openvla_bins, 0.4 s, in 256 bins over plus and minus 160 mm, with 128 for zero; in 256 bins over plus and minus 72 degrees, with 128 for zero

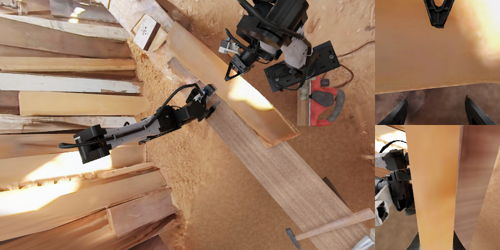R 160 -183 858, -57 58 58, 54 -27 80, 24. L 93 -113 904, 67 -48 56, 66 73 -17, 72. Camera 898, -36 11 -93

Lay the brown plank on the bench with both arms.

128 128 128 128 127 128 0 128 128 128 128 128 127 198
